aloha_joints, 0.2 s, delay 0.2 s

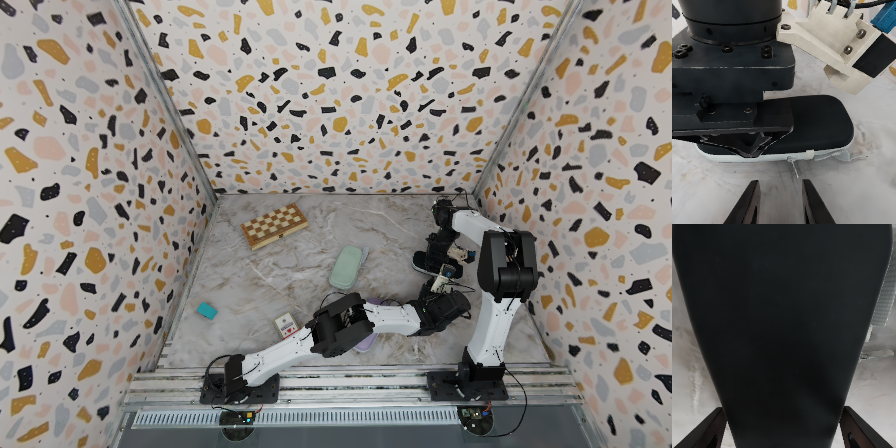R joints 1 117 85 -57 -2 110, 383 -291 43, 2 4 -100, -95 32 0, 77. L joints -75 152 116 4 -47 -25, 291 -287 61, 86 -36 -35, -38 -92 2, 29. Camera -145 62 870, 64 -2 -77, -1 -100 1
[-1.315, 2.655, 2.028, 0.066, -0.815, -0.428, 0.30, 0.015, 2.048, 1.477, -0.991, -0.040, 1.926, 0.82]

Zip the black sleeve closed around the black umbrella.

[-1.329, 2.771, 2.187, -0.007, -0.828, -0.423, 0.30, 0.004, 2.060, 1.480, -1.007, -0.005, 1.974, 0.39]
